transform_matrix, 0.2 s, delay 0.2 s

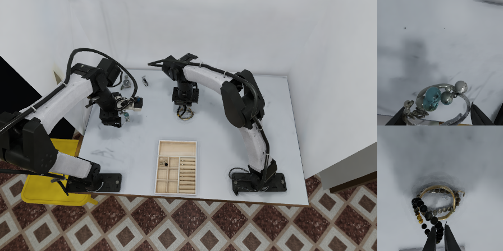R 307 -34 69, -1 -1 -100, -10 -100 1, 8. L 221 218 133, 0 -10 -99, -99 -12 1, 68. Camera -196 -45 872, 46 0 -89, 0 -100 0
right matrix: 0.995 -0.096 -0.008 0.307 -0.096 -0.995 -0.014 -0.034 -0.007 0.015 -1.000 0.069; gripper: 0.008
left matrix: 0.121 -0.993 0.003 0.221 -0.988 -0.121 -0.101 0.218 0.101 0.009 -0.995 0.133; gripper: 0.068

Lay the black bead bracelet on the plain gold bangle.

right matrix: 0.995 -0.104 -0.008 0.306 -0.104 -0.994 -0.014 -0.041 -0.007 0.014 -1.000 0.064; gripper: 0.003
left matrix: 0.123 -0.992 0.003 0.221 -0.987 -0.123 -0.101 0.218 0.101 0.009 -0.995 0.133; gripper: 0.063
